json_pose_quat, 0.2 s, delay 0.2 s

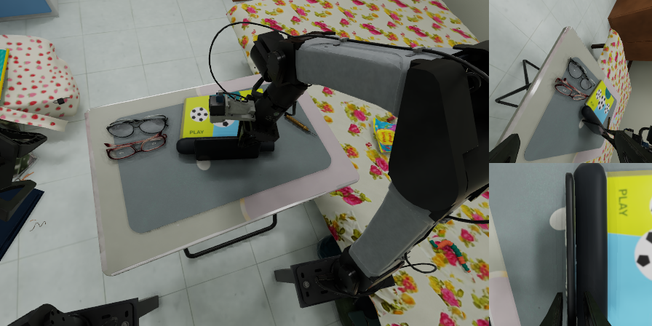R 320 -97 63, -10 44 -89, 98 -10 -16, 21. L 277 274 157, 60 -35 -72, 52 -51 69, 92. Camera 52 -1 569, 38 -16 -91, -19 -98 10
{"right": {"position": [0.320, -0.097, 0.063], "rotation": [0.203, -0.735, -0.638, -0.108], "gripper": 0.021}, "left": {"position": [0.277, 0.274, 0.157], "rotation": [0.309, 0.841, 0.390, 0.214], "gripper": 0.092}}

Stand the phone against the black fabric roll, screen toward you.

{"right": {"position": [0.318, -0.098, 0.062], "rotation": [0.206, -0.735, -0.638, -0.103], "gripper": 0.052}, "left": {"rotation": [0.308, 0.841, 0.389, 0.214]}}
